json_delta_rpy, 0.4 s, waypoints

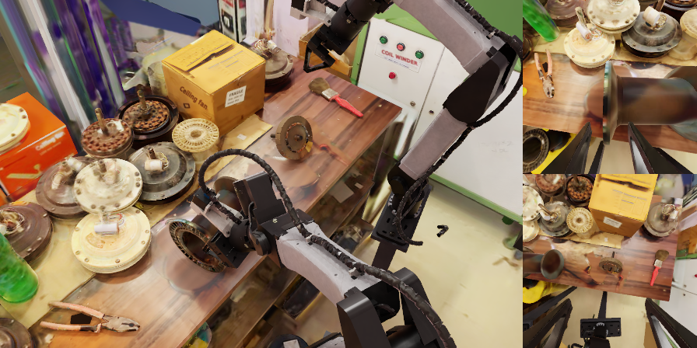R 275 -279 325, 48 -1 -88, -1 -100 1, 93. L 295 114 129, 70 0 -71, -5 -100 -4, 48. Camera -11 487 879, 31 -57 -76, -87 -48 0

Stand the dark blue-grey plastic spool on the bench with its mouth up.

{"left": {"position": {"x": -1.0, "y": 0.1, "z": -3.1}, "rotation": {"roll": 0.4, "pitch": 0.9, "yaw": -1.0}, "grip": 0.50}}
